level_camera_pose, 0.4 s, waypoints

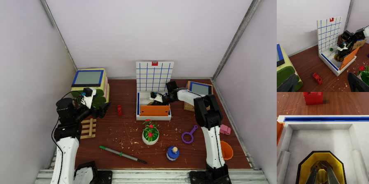R 93 842 558, -76 64 1, 1 1 100, 15. L -190 576 423, 59 21 78, 80 0 -60, 88. Camera 883, -1 78 63, 100 1 0
R523711390424564501501501600015 L453644356559521578580500440088

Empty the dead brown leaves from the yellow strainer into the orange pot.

R524706389424565499501503600000 L453644356559521578580499440089
